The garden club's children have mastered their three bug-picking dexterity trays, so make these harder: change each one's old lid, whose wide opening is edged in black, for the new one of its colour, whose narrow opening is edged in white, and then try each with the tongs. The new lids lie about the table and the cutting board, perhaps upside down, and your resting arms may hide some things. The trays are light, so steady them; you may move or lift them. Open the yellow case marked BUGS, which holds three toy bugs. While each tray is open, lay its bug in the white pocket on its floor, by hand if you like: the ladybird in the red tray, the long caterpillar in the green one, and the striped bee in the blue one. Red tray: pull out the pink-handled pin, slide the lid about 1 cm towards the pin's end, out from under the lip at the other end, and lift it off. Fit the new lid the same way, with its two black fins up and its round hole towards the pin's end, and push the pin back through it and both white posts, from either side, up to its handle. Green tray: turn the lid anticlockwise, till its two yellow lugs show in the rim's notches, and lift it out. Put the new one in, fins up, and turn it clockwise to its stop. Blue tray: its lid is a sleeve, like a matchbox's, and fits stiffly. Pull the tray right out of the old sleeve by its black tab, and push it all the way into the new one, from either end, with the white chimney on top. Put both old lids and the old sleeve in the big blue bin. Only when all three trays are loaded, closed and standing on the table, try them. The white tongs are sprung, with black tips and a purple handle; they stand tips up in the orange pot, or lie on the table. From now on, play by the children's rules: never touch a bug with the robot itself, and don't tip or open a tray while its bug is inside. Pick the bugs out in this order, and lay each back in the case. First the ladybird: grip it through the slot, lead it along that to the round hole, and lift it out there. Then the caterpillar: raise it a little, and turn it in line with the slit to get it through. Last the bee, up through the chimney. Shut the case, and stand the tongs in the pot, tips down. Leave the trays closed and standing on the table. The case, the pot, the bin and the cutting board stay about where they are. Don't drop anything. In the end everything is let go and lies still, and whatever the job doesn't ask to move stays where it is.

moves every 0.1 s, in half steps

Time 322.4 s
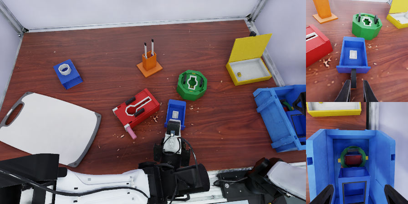C564 R619622309508592538598486512076 L518641291523548585597486482021

R487460567510506499483 L479444530498492496500
R483472589512508501486 L473438546498488496500
R471492616516512504479 L452438576498482496515
R467500633522518504485 L437446592498480498515
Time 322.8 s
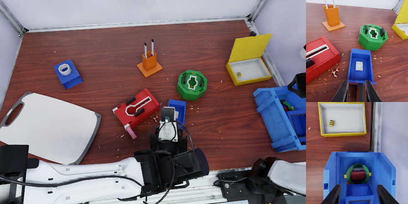C564 R612619324504591542598489515051 L513633299516548586598484490032

R456510640526520505480 L417462604498478500518
R452514644530522505487 L407472605498478502510
R446524637531522507483 L400484599498480502514
R441536629531522509489 L394492592498480502509
